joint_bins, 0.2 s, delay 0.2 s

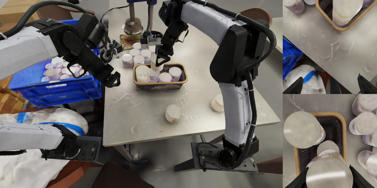R joints 27 131 128 -78 -19 -63, 400 -35 142, -2 37 -93, 100 3 -1, 65. L joints -27 75 65 -60 4 10, 250 160 173, 29 -22 -93, -62 -79 0, 91. Camera -80 -1 562, 55 6 -83, 6 -100 -3

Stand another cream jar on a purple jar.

130 128 124 133 129 130 154 128 128 128 128 128 128 255
